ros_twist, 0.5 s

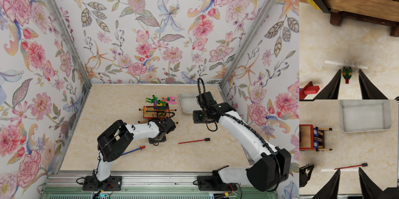R 299 -225 179, 42 0 -91, -1 -100 0, 40. L 247 15 21, 27 3 -96, 16 -99 1, 39. Camera -137 60 876, 64 -1 -77, 0 -100 1

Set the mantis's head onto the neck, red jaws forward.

right_twist: {linear: {x: 0.000, y: 0.000, z: 0.000}, angular: {x: 0.00, y: 0.00, z: 0.00}}
right_gripper: {position: 0.040}
left_twist: {linear: {x: -0.001, y: 0.000, z: -0.001}, angular: {x: 0.00, y: 0.00, z: 0.00}}
left_gripper: {position: 0.040}
